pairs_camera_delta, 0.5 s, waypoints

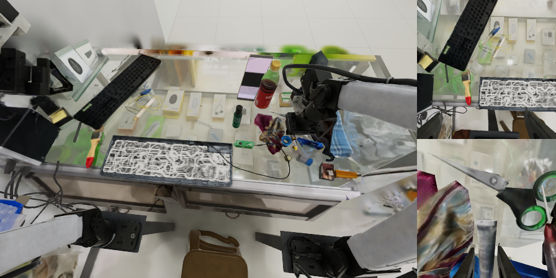R 294 -25 596, 4 31 95, 100 -4 -3, 24. L -337 -109 347, 6 -3 100, 100 6 -6, 92. Camera 555, -4 -45 -89

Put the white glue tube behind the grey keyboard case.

R: position x=+0 y=+0 z=+0 grip=-17
